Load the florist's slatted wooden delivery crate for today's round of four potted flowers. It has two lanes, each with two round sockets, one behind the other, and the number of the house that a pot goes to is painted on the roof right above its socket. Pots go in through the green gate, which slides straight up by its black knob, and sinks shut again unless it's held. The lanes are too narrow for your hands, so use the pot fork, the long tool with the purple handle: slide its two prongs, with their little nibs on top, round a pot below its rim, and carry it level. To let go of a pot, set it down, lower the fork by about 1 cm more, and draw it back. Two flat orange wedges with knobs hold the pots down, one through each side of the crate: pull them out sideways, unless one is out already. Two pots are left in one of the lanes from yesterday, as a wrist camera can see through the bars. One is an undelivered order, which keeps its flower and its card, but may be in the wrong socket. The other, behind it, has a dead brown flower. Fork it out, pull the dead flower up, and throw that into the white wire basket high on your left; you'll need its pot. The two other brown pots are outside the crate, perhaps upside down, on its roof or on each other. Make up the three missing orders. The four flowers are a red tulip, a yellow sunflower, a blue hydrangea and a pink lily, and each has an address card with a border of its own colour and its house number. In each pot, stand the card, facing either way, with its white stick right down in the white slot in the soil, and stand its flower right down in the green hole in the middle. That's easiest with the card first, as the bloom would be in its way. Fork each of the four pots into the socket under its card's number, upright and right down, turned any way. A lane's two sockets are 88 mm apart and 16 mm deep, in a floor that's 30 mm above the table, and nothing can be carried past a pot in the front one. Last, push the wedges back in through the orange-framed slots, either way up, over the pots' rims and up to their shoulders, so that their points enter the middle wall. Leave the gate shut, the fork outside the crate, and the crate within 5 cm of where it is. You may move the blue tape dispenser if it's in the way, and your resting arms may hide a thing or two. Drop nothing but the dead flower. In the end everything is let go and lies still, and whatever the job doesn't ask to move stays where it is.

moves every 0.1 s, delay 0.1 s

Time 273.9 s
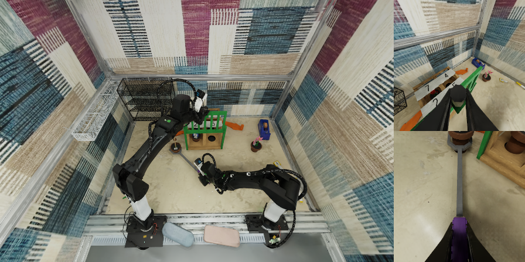C550 R501718348454572551573498568021 L511630394565536567572498431022

R491504500498496501490
R493501499499497501490
R495498500
R498499500
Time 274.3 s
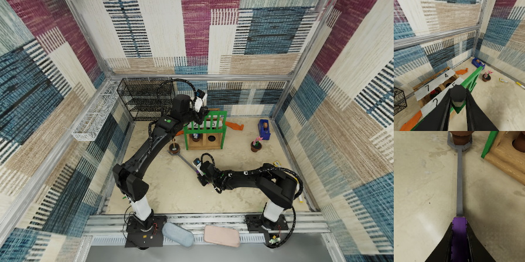C550 R499719348451573548571500571021 L511630394565536567572498431022

hold
hold
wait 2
R506500494 L501506501502500499490
R511500487500501501490 L502512503504500498490
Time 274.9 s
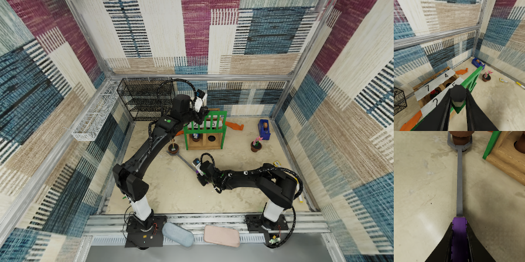C550 R499719348451573548570500571021 L511631394565536567572498431022

R516502483 L501526504504500498490
R521501481500501500490 L500532505504500498490
R516498484 L499528505504500498490
R515496485500501500490 L499529505504500498490
